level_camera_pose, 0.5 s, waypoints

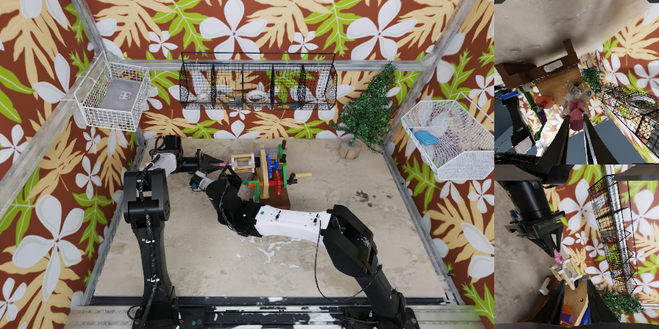R -67 656 519, -10 18 98, 37 -91 21, 31. L -98 732 614, 96 23 18, -9 -37 93, 16. Camera 874, 0 77 64, 100 0 0
R483664380490518598537409521031 L476683403596523518491463593016

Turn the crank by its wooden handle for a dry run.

R503646397489532594597481518032 L476683403596523518491464593000
